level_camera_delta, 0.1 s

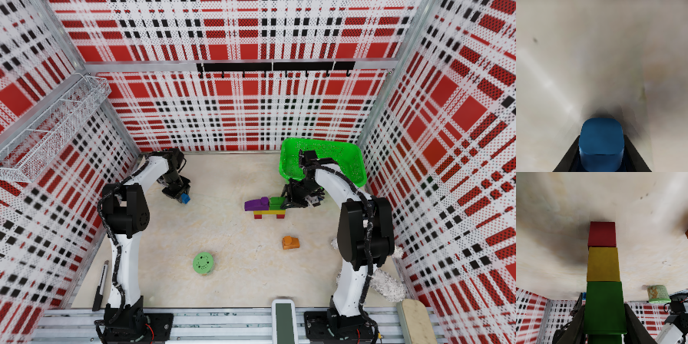R 90 697 427, -55 84 1, 1 2 -100, 32. L -346 791 513, 1 100 -3, 48 2 88, 31. Camera 805, -1 77 64, 100 1 0

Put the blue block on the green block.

R500500500500500500468 L499495500501499500469
